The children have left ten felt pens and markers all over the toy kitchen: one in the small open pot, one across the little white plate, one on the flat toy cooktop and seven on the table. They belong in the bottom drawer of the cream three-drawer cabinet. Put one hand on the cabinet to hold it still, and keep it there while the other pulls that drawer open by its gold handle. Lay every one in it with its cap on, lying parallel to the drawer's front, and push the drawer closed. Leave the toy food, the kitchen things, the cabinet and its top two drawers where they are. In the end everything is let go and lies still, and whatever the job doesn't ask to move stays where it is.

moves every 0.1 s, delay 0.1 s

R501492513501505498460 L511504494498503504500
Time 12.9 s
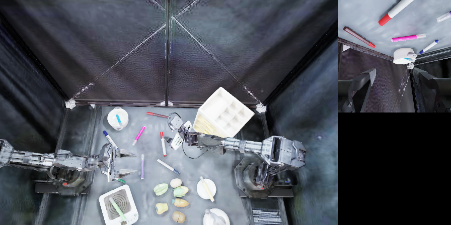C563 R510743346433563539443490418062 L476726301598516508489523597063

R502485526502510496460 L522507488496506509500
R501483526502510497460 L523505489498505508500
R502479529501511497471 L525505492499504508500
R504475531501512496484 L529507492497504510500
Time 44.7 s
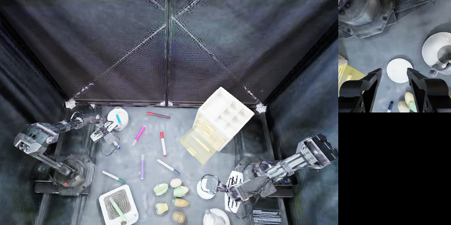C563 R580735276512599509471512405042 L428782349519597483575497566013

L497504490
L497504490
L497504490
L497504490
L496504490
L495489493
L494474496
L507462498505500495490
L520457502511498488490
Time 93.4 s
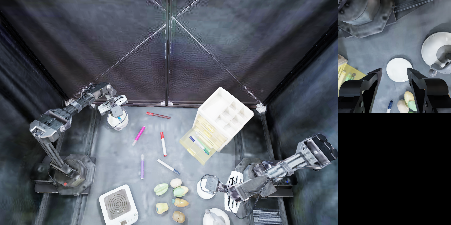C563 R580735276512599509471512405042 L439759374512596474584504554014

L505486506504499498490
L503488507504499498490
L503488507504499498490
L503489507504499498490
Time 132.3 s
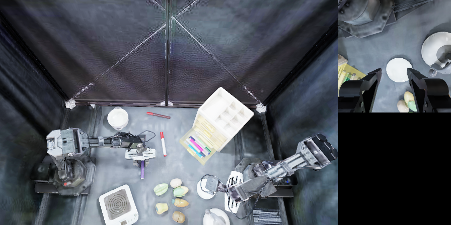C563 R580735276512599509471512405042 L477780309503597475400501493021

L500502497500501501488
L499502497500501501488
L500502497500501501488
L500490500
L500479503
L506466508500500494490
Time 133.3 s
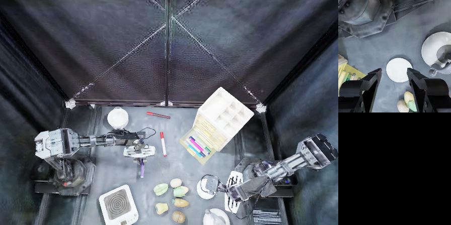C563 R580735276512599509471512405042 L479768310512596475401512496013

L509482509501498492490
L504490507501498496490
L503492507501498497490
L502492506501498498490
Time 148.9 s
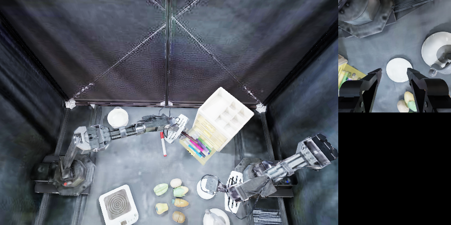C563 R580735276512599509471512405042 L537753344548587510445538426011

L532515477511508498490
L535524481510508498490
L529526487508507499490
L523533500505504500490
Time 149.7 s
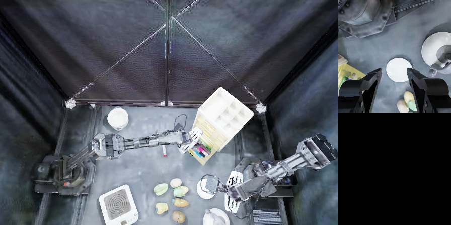C563 R580735276512599509471512405042 L555763336554582516440552439011

L504523512
L501517509
L500514506
L500512505
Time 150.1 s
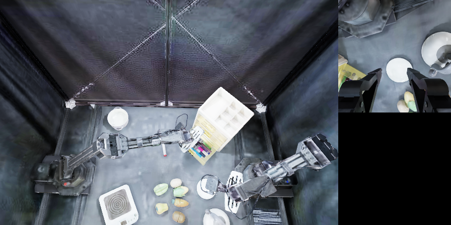C563 R580735276512599509471512405042 L557766339554582516440552439011

L499512505
L498512505501501502514
L498512505501501502513
L499509505501500501510
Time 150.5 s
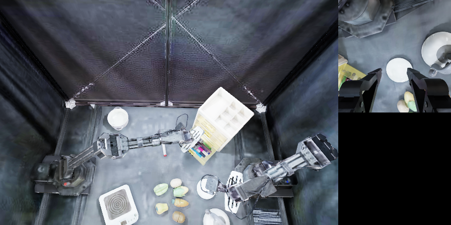C563 R580735276512599509471512405042 L557767339554583516439552440017

L499505504
L500502502
L500502502
L494490496
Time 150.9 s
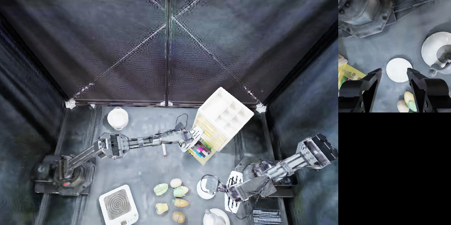C563 R580735276512599509471512405042 L557769340553583517439551440022

L488477489
L477461482499502502500
L471448477500504503500
L464457482499508507520
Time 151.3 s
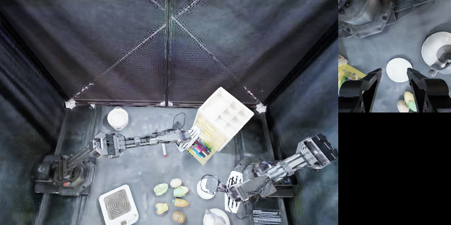C563 R580735276512599509471512405042 L552763339552584517438550440022

L459473489499511512520
L466486494499509511512
L465493502498509511500
L460497506497510512500
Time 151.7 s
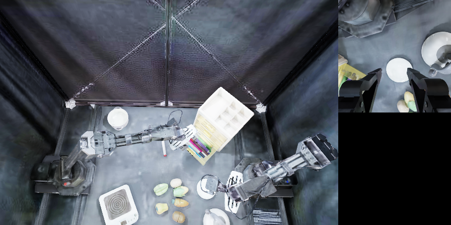C563 R580735276512599509471512405042 L539755335542590510424541449042

L465497506497508510500
L465500506497509511500
L462505505497511512500
L467504503497509510500
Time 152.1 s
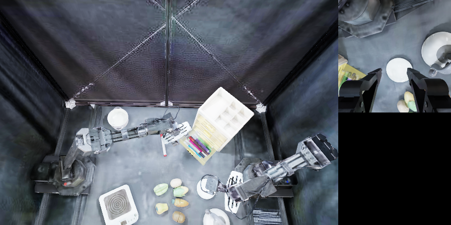C563 R580735276512599509471512405042 L529757338532595504415530457042

L466506504496509510500
L464509504495511511500
L467509503496509510500
L471508503496508508500
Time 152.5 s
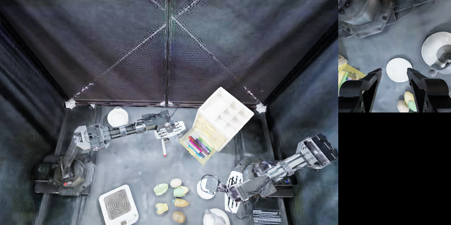C563 R580735276512599509471512405042 L517761341518598496406516469042

L475506501496507507500
L478506500496506506500
L480505500496505506500
L484505499497503505500
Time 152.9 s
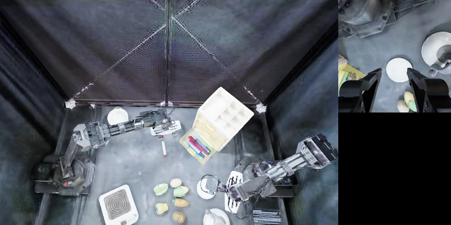C563 R580735276512599509471512405042 L511763342512599492403510476042

L487505497497503504500
L488507496497503504500
L487507498498503504500
L486508498498502505500
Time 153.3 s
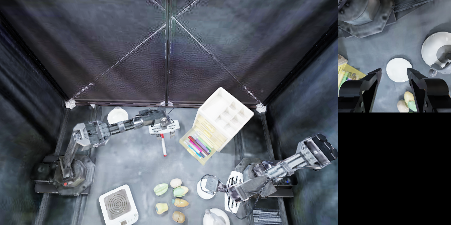C563 R580735276512599509471512405042 L508763343509599490402507480042

L486508498497502505500
L488507498497502504500
L491507497498501503500
L493507496498500503500
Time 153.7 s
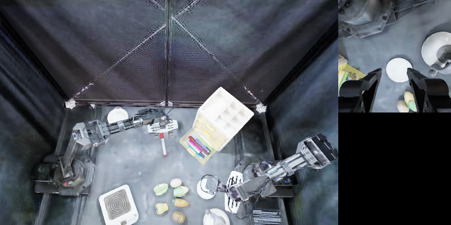C563 R580735276512599509471512405042 L505764344506599489402504482042

L494506495498500503500
L495506495499500503500
L495506496
L496505496
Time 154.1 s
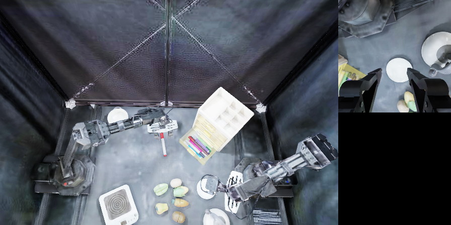C563 R580735276512599509471512405042 L505764344506599488402504483042

L498503497
L499502497
L500501498
hold
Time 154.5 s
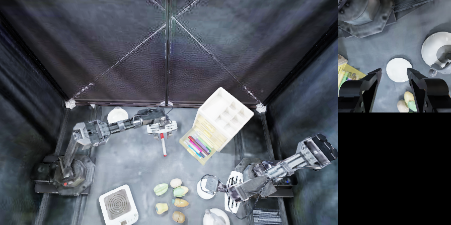C563 R580735276512599509471512405042 L504765343504599488402502482042

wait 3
L500513497
L500526495499501500500
L501534494
L501534494
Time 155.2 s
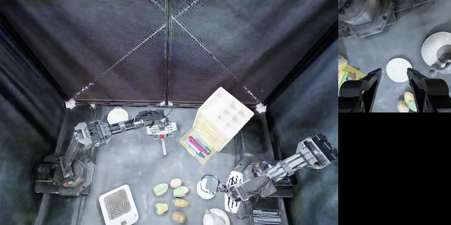C563 R580735276512599509471512405042 L503771342503599488402501482042

L502525494
L502518496
L501513497
L501512498
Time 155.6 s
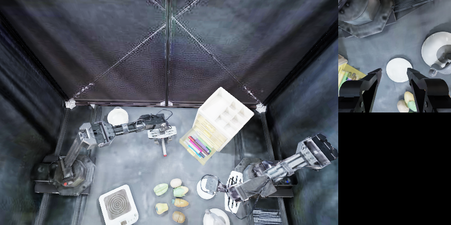C563 R580735276512599509471512405042 L504780341503599487402501482042

L501508498
L501504499
L501503498
L501503499
L501503498
L501504498
L501503499500501499460
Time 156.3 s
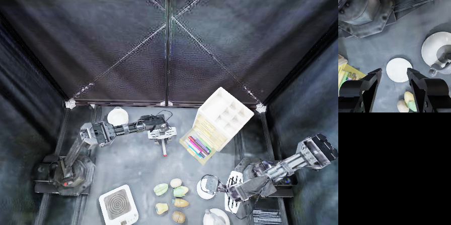C563 R580735276512599509471512405042 L504781341503599487402501482043

L501504498500501500460
L501503498500501500471
L500503499499501500489
L500503498499501500489
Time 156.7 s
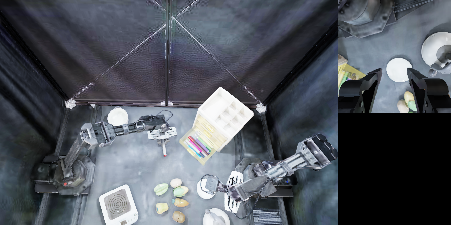C563 R580735276512599509471512405042 L504781341504599487402502482013

L500502498500500500489
L500488500500500499490
L500473502
L503465503502497491490
